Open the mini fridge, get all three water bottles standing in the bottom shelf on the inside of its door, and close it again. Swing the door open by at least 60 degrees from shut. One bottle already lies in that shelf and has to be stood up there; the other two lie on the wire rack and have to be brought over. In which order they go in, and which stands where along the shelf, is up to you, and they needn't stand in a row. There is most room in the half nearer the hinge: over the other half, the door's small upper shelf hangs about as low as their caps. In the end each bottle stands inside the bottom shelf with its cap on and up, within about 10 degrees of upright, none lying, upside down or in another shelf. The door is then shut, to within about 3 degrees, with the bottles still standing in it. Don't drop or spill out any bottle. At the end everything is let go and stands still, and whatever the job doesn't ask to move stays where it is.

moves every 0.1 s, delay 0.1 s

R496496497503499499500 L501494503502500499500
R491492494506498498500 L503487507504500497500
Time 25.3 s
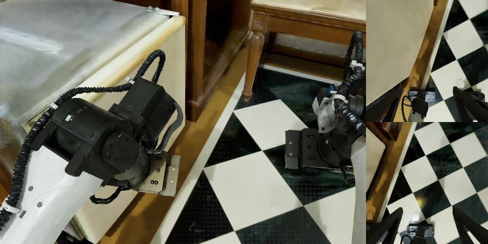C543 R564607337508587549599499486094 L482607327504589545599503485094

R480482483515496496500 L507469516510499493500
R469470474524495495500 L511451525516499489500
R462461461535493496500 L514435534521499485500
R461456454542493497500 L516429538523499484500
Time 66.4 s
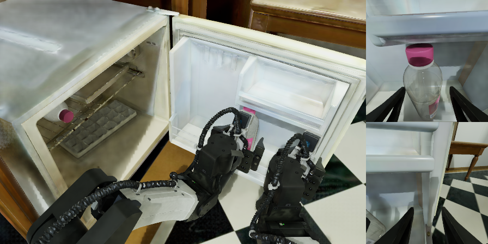C543 R572622355564508576577499436056 L540624371554510584584503446082

R503506498498502501507 L466494455497499502500
R503506497498502501500 L466496455496499503500
R497505491 L469484466495499504500
R492503485498500501500 L471475477494499506500
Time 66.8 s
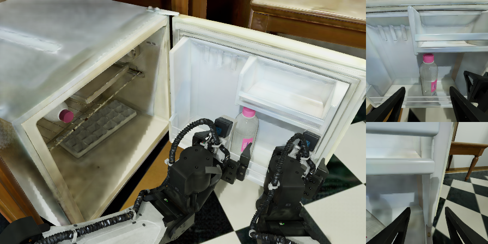C543 R572622355564508577577499436065 L528614357555503584584502445082

R482502469499497501500 L471466482493499507500
R477504455499497501500 L471456482493500506500
R471512465497492502500 L466457475493500506505
R468520483493489501500 L466464468492502507505
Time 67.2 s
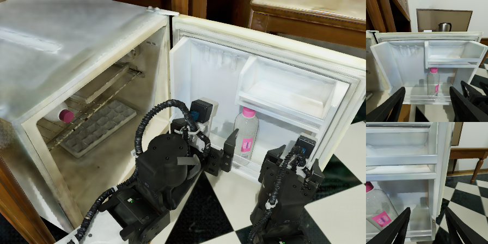C543 R562615348556502583583505444065 L516594350552499585585501448083

R459522509490482500500 L464475461490503508500
R446520525490475499500 L463481457490503509500
R434511533493469500500 L463489451490504509500
R424499534497464501500 L463494447490504508500
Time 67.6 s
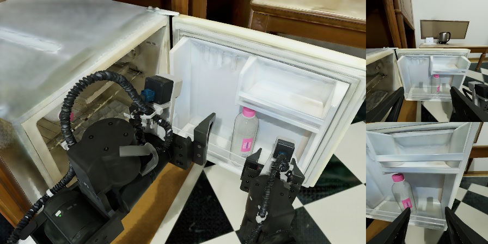C543 R548617351538506592592502462065 L501575338552496585585500448087

R417491529501461503495 L463502443490504508505
R414483523504460504495 L462505439490504508505
R411482516505460504495 L465515439490503508500
R409484511506460503500 L465521437490503508500
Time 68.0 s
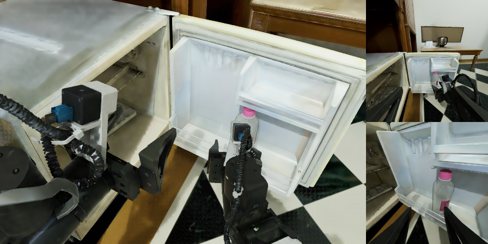C543 R524618361501511599600503498061 L485565318553494585585500447091

R409486503506459503500 L470527441490503508500
R409487498507459503500 L477529445490505507500
R410486489507458503495 L486530461490505507500
R409486483508457503495 L492529474490504507500
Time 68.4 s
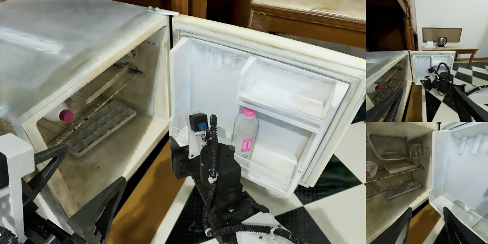C543 R496617365462510592592505538058 L472566299553494585585501447091

R412489476508458503500 L499524488491503506500
R414491472508458503500 L502519495492502505500
R422492482507466503500 L503514498494502504500
R428491494507474503500 L502511498495502504500
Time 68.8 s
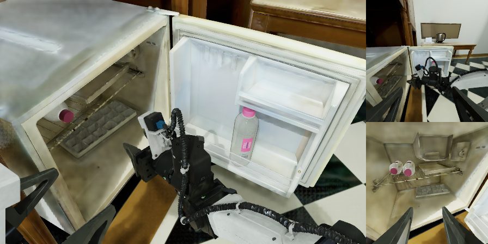C543 R468617360428506569569505572055 L470570295554499584584501446091

R437491508506485503500 L502509498496502503500
R444494516505492502500 L502508498496502503500
R460498516503496501500 L502506499497501502500
R474501513 L502504499
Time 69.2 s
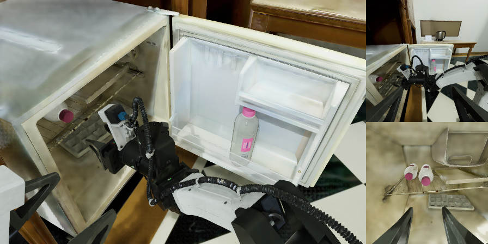C543 R447615364417502556556504583055 L470572294555502584584501445091

R489503508 L502502501
R495504505 L501501501
R498505503 L501499502
R498506502 L501499502
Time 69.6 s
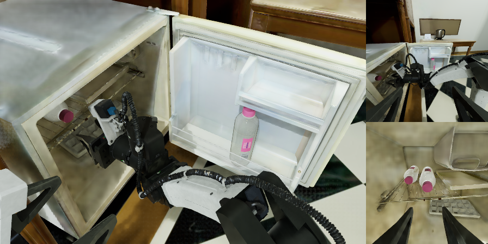C543 R443614366416501555555503584055 L470573293555504583583501445091

R498506502 L501499502
R498506502 L501499502
R498505502 L501499502
R499503502 L501499502
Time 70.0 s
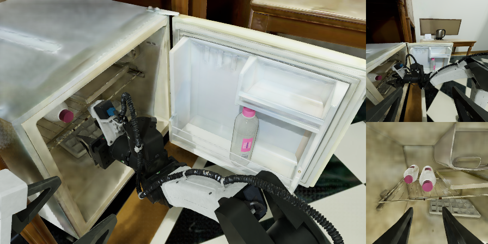C543 R442615366416502554555503584055 L470573293555504583584501445091

L501499502
L501499502
R500497500 L501499502
R500498500
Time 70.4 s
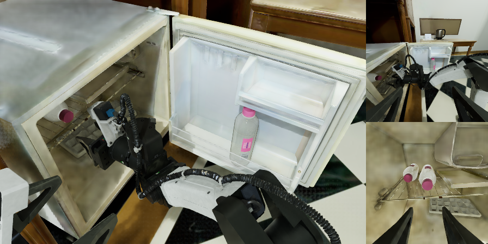C543 R442616366416502554554503584055 L471573294555504583584501445091

hold
hold
hold
hold
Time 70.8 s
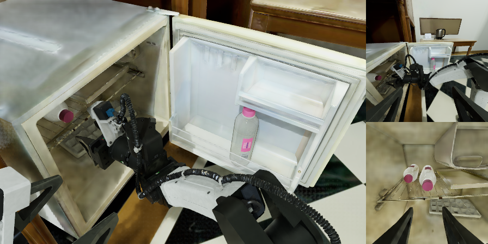C543 R442615366416501554554503584055 L471573294555504583584501445091

hold
R494499505
R487497509499500498500
R473496516498499496500
R465499520496499493500
R466508520494499491500
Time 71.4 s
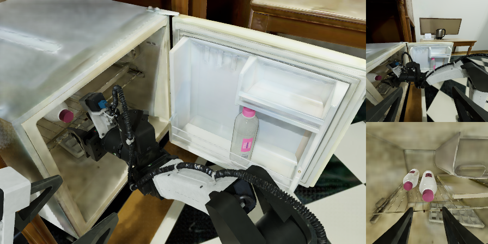C543 R436609370415497553553501585055 L471573294555504583584501445091

R472519517492500490500
R482527513491501490500
R487528511492501491500
R494525507493501493500
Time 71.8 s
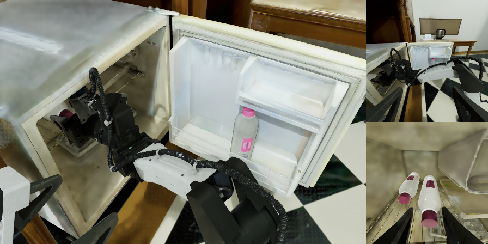C543 R426608375414501552552500586055 L471572294555504583584501445091

R498520504494501494500
R501517502495501495495
R501515502496501495495
R501514502496501496492
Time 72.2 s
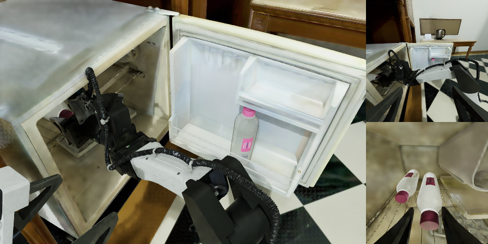C543 R425610376414503551552501586051 L471572294555504583584501445091

R501514502496501496492
R501512502496501496492
R501509502497501497492
R501506502498501498492
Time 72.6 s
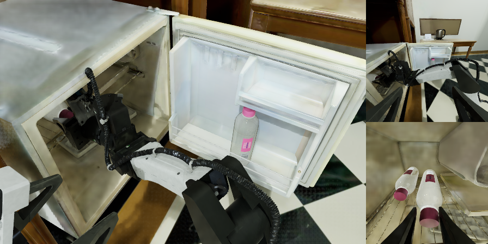C543 R426612376415506552552502585041 L471572294555504583584501445091

R500505500499500499492
R499504499499499499492
R499504499499499499492
R499504499499499499492
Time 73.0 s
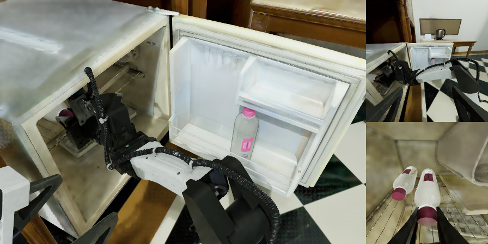C543 R426612377416507553553502585031 L471572294555504583584501445091

R499504499499499500492
R499504499499499500492
R500503499499499500495
R500503499499499500506
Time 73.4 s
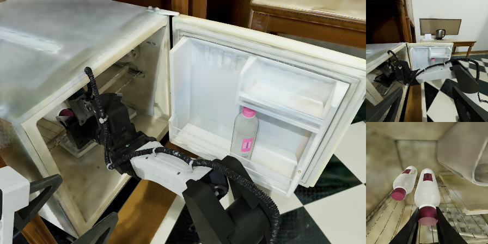C543 R426612377416507553553502585030 L471572294555504583584501445091

R500504499
R500503499
R500503499
R500503499
R499503499
R499503499
R499503499
R500503499
R500503499
R499503499
R499503499
R499503499
R500503500
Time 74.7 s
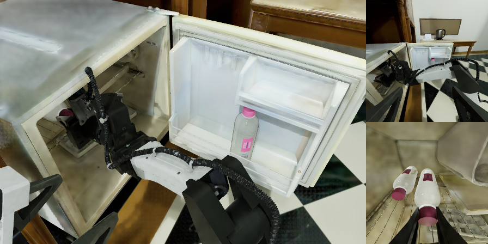C543 R426612377415507553553502585030 L471572294555504583584501445091

R505500496501500502500
R511497494503500505500
R521491488505500509500
R529485483505500511500
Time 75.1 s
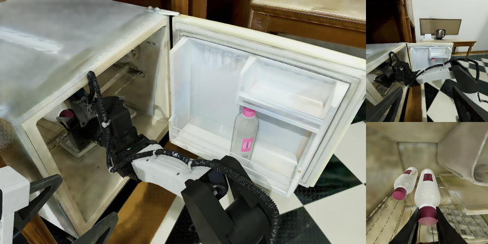C543 R427613376415502553553501585030 L471572294555504583584501445091

R535478479505500511500
R537471481506501512500
R538465483507502514500
R540458483508502515500
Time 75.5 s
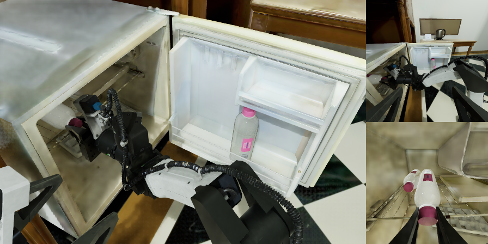C543 R434613369414494551551502586030 L471572294555504583584501445091

R541450483510502517500
R542443483511503518500
R541433483513503520500
R540423482515503522500
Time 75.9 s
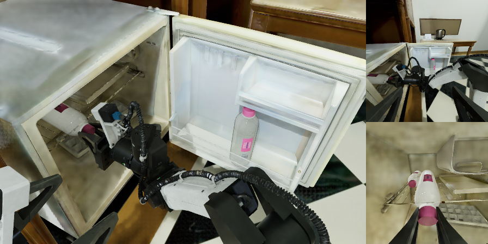C543 R443613365414489550550506586030 L471572294555504583584501445091

R539412482518503524500
R540400481520504525500
R537396481522504526500
R536393480523504526500
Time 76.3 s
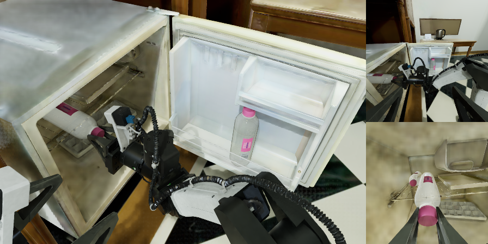C543 R448613363415487551550510586030 L471572294555504583584501445091

R532398481523504524500
R529403482523504523500
R527407483523504522500
R526409483522504521500
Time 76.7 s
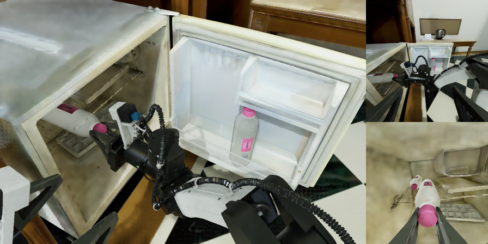C543 R450609362416484551550511586030 L471572294555504583584501445091

R526411483522504521500
R526411484522504521500
R525414483521504520500
R522420484520503519500
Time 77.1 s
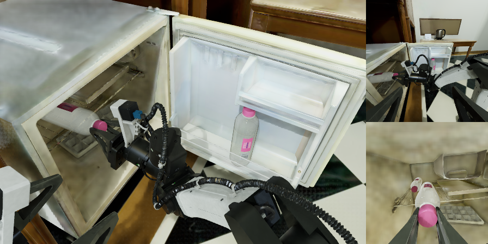C543 R451605361416480551550510586030 L471572294555504583584501445091

R519431486518503517500
R514448490515503514500
R509466495510503510500
R506478499507502506500
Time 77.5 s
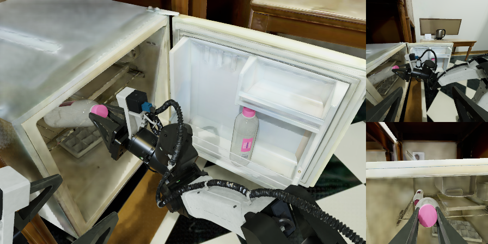C543 R455591358420465548550505586030 L471572294555504583584501445091

R503485500504502504500
R502491500503501502500
R501497501
hold
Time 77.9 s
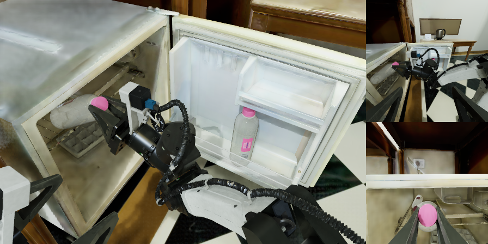C543 R456586357422459547551502586030 L471572294555504583584501445091

R499504502
R498506502
R498506502
R498506502
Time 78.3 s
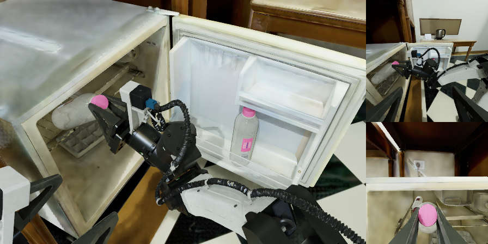C543 R456585357423458547551502586030 L471572294555504583584501445091

R498506502
R498506502
R498506502
R498506502
R504503499497500497490
R509501495496500494490
R520497491493501490490
R529495486491502487490
R534499492488510485490
